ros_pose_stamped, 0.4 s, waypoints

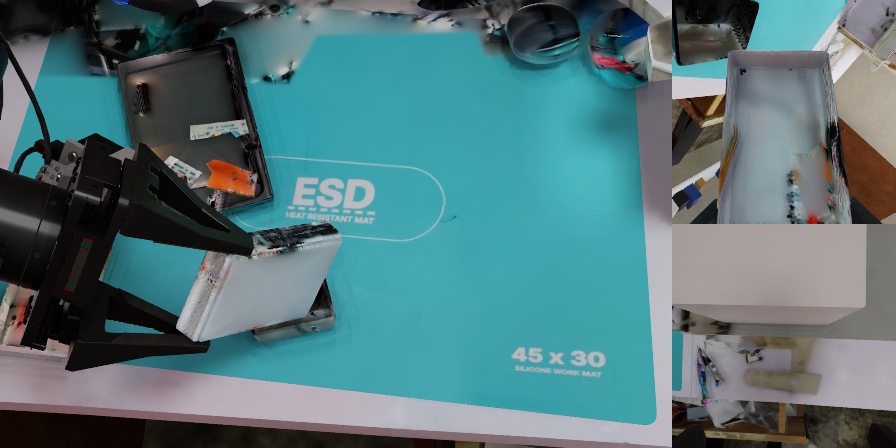R 276 -355 316, 46 2 -89, 0 -100 -2, 92. L 255 145 125, -10 -87 -48, 56 -44 70, 64. Camera -2 -6 703, 45 12 -88, 6 -99 -11
right_pose: {position: {x: 0.2758, y: -0.3551, z: 0.3160}, orientation: {x: -0.971, y: 0.003, z: -0.238, w: 0.011}}
right_gripper: {position: 0.0920}
left_pose: {position: {x: 0.2551, y: 0.1450, z: 0.1246}, orientation: {x: 0.827, y: 0.231, z: -0.191, w: 0.475}}
left_gripper: {position: 0.0636}

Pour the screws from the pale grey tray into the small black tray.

right_pose: {position: {x: 0.2757, y: -0.3551, z: 0.3162}, orientation: {x: -0.971, y: 0.003, z: -0.238, w: 0.011}}
left_pose: {position: {x: 0.2615, y: 0.1514, z: 0.1251}, orientation: {x: 0.783, y: 0.234, z: -0.261, w: 0.514}}
left_gripper: {position: 0.0531}
